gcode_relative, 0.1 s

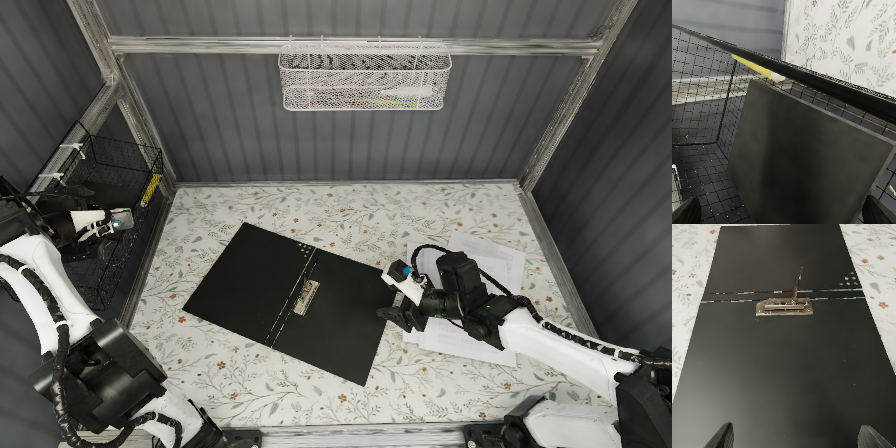R 259 -63 143, 37 75 -55, 89 -45 0, 68. L 361 526 315, 79 -1 -62, -61 -9 -78, 92. Camera -120 61 880, 63 -2 -78, -2 -100 0

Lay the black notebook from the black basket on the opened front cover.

T1 G91 G1 X0.0 Y0.0 Z0.0 A0.0 B0.0 C0.0 S68.3
T2 G91 G1 X8.7 Y-2.4 Z-0.9 A-0.4 B0.1 C-0.6 S92.0
